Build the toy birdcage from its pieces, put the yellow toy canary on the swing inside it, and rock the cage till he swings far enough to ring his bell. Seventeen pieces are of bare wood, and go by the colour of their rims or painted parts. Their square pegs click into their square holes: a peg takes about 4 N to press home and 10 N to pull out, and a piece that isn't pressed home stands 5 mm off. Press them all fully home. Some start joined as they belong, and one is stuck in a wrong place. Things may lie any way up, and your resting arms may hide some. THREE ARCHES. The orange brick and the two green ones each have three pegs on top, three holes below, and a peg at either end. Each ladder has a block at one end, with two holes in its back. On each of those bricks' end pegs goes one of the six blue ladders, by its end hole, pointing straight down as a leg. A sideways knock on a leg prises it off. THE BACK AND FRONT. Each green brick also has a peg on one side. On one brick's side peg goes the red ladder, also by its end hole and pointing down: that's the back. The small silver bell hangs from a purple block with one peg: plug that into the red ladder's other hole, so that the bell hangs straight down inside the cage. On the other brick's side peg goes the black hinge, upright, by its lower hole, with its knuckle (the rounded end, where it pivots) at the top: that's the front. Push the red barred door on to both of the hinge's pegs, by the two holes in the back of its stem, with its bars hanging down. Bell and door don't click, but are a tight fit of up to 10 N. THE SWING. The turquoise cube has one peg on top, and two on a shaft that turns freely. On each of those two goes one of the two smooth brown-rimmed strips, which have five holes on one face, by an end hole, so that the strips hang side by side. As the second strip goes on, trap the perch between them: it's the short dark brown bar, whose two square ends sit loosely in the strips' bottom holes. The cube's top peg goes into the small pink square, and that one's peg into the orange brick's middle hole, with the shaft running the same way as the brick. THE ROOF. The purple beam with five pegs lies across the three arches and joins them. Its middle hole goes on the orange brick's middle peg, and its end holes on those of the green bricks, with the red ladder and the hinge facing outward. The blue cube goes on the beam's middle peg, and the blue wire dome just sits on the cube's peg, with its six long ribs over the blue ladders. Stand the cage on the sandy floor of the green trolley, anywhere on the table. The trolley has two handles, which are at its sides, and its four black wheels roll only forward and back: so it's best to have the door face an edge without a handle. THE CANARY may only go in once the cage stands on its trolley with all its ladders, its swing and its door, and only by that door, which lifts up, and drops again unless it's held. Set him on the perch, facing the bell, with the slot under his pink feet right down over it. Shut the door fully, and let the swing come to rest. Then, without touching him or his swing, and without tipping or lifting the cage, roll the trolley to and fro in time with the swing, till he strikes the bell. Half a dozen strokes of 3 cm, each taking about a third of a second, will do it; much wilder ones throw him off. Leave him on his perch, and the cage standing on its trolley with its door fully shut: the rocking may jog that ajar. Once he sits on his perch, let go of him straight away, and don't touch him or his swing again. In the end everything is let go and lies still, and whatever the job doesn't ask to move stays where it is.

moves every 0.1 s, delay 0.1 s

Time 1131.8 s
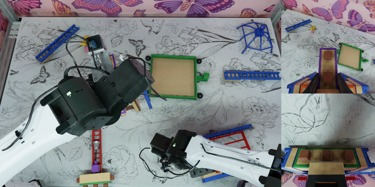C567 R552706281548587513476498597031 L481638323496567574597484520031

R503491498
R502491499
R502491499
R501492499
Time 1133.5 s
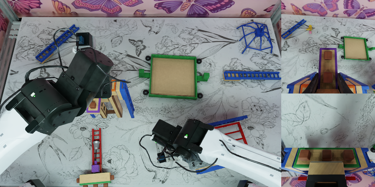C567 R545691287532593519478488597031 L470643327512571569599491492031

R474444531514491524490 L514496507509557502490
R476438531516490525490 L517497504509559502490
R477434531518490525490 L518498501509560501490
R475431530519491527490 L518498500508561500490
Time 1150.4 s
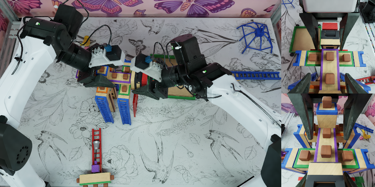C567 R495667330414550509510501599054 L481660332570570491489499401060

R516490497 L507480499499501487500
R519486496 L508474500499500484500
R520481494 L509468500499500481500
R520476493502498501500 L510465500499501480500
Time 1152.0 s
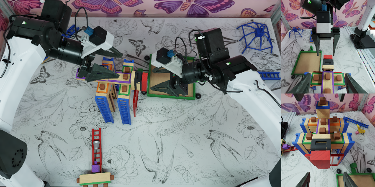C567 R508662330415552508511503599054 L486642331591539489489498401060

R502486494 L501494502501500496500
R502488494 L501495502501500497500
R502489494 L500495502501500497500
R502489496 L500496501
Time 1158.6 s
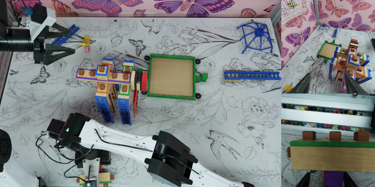C567 R465712276508596473401506491054 L454639348591535522524499403060

R490498498502502507500
R490497498502502507500
R489496498502502507500
R489497498502502506500
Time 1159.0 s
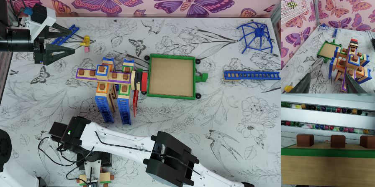C567 R466715275508596473401505491054 L454639348591535522524499403060

R489495498502502506500
R489495498501502506500
R491497498501502505500
R491496498501502505500
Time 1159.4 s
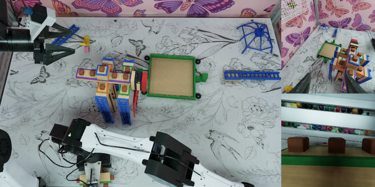C567 R465717275507596473401504491054 L454639348591535522524499403060

R491496498501502505500
R491496498501502505500
R492496498501502504500
R491496498501502504500
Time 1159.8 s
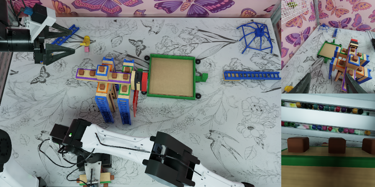C567 R465717275506596474400504491054 L454639348591535522524499403060

R491496498501502504500
R493496498501501504500
R496496499
R497495500
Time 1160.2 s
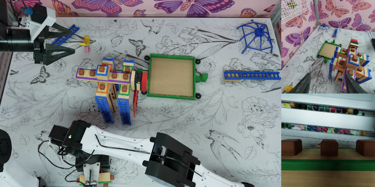C567 R463717274503597475400501492054 L454639348591535522524499403060

R498495501
R499495500
R499495500
R499496500
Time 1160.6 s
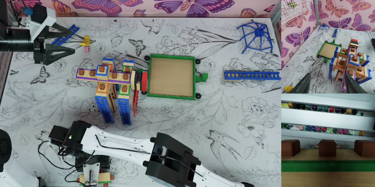C567 R463717274503597475400501492054 L454639348591535522524499403060

R499497500
R500498500
hold
hold
R500499501500500500460
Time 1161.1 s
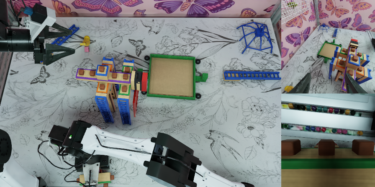C567 R463716274502597475400500492054 L454639348591535522524499403060

R500499501500500500460
R501499500500500500464
R501500500500500500470
R501500500500500500470
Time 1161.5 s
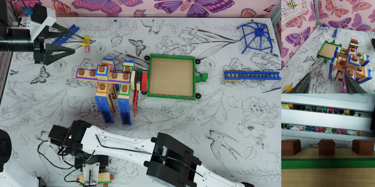C567 R463716274502597475400500492031 L454639348591535522524499403060

R500500500500500500470
R501500500
R500499500
R500500500
R501500500
hold
R501496501 L500501500500500500494
R501492501 L500501500500500500494
R501480501500501499490
R500467501500502500490
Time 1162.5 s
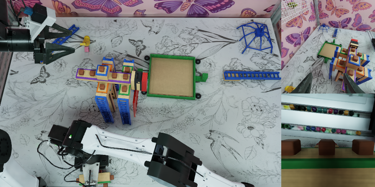C567 R463715274502597475400500492031 L454639348591535522524499403055

R499453501501509502490
R502447499501515502490
R505440496500522502490
R504437495500526504490
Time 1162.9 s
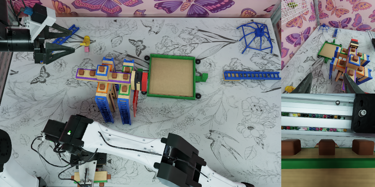C567 R462701275496597476400496500031 L454639348591535522524499403055

R506436493499529505490
R508436491498530505490
R512438488496531504490
R514442487494532504490
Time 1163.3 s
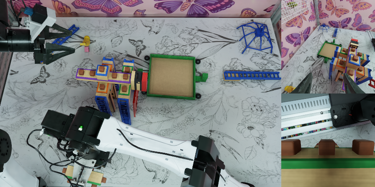C567 R464678274482597481404488526031 L454639348591535522524499403055

R516443486492533505490
R517442487492534506490
R522444491489537506490
R525447494487539506490
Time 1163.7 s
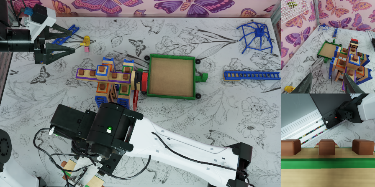C567 R471657270469594484418482554031 L454639348591535522524499403055

R526457503485543505490
R526465511483545504490
R524478522481547503490
R521486529481548502490
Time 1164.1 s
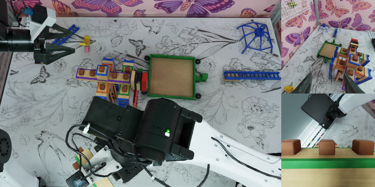C567 R482641269457590487447486583031 L454639348591535522524499403055

R518496534481548502490 L510491491508503504500
R514500537481547503490 L520484482517506507500
R513507542482547503490 L534478470529511512500
R511510546483546504490 L542472461540515517500
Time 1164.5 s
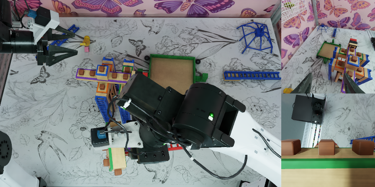C567 R494639277454589493492503600031 L457639346591536520520503402055

R511516549483546504490 L543477459547516519500
R512520551484545504490 L541487463550515520500
R514524551485544504490 L537500468550514519500
R515526551486543504490 L535505473551513518500
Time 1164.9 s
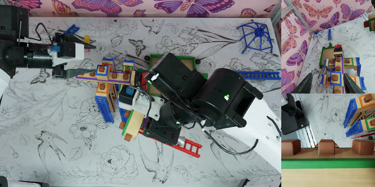C567 R504645290455589499538520590031 L473634329590540516497543410055

R513523545489537504490 L533506474553513516500
R509519540492531505490 L531506474555512513500
R506516534494525505490 L529503474557511510500
R506515531495522505490 L527500475558510507500
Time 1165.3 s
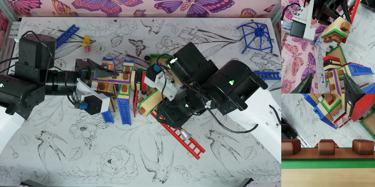C567 R513654300457590503569531565031 L485641314588544517474575440055

R500509525498515504490 L528496491548505504500
R495504520501509504490 L529494506537501501500
R491500515503504504490 L520490517525496499500
R491500514503502504490 L509490519516494499500
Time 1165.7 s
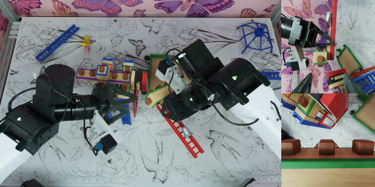C567 R517657304457590505578535553031 L495645305589540520465591476055

R491501513503502503490 L501488516511494499500
R492501512503501503490 L500488512508495499500
R492501511503501502490 L500490510507496499500
R495502509 L500490509506496499500
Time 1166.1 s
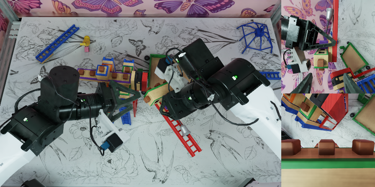C567 R516656306455589507578535552031 L496644307589538525465592482055

R496503506 L500491507505497499500
R498504504 L500493504503498499500
R499504502 L501495502
R501503501 L501495500
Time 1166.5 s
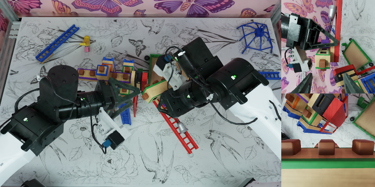C567 R514656307454588509577536553031 L496643309588537529466593485055

R501502500 L501496499
L500497499
L500497499
L500497499
L500498499
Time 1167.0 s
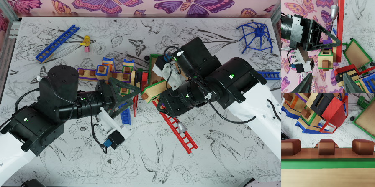C567 R514656307454588508577536552031 L496643309588537530466593485055

hold
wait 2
L506500501
L512501504
L517503507
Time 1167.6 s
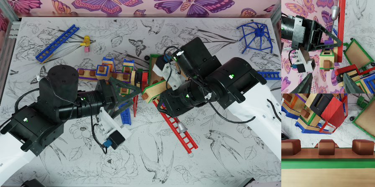C567 R514657308454588508578535552031 L497642309589536529467593486055

L518507510
L511506509
L510505509
L509503509
